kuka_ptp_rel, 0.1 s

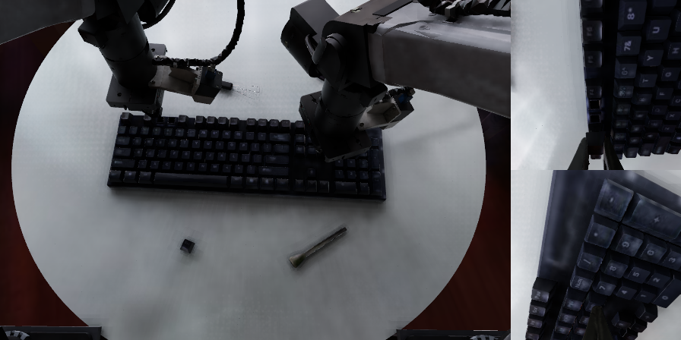R joints 33 113 80 -57 0 105, 301 -114 42, -1 0 -100, -95 -32 1, 0. L joints -23 120 93 -65 0 70, 362 154 62, -1 0 -100, -100 6 1, 15. Camera 59 -8 549, 38 0 -93, 1 -100 0

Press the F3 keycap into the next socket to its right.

R: PTP_REL {A1 0.10, A2 -0.03, A3 -0.04, A4 0.01, A5 0.00, A6 0.10}
L: PTP_REL {A1 -0.25, A2 0.21, A3 0.29, A4 0.03, A5 0.00, A6 -0.12}
L: GRIP(0.0)
